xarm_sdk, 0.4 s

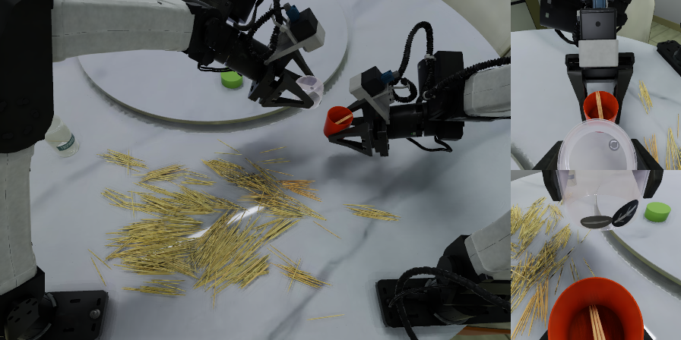R 295 -176 86, 22 89 -40, 97 -24 -2, 44. L 316 -113 161, -21 -87 -44, -97 23 0, 50. Camera -86 2 561, 53 -4 -85, -4 -100 3
right.set_servo_cartesian([295.2, -176.2, 85.5, -177.5, -66.4, 73.7])
right.set_gripper_position(396)
left.set_servo_cartesian([316.0, -113.3, 161.3, -179.7, -64.1, -103.8])
left.set_gripper_position(451)

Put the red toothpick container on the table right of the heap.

right.set_servo_cartesian([298.0, -218.1, 53.7, -176.2, -66.4, 57.3])
right.set_gripper_position(296)
left.set_servo_cartesian([338.7, -48.8, 163.4, -179.9, -63.8, -90.7])
left.set_gripper_position(347)
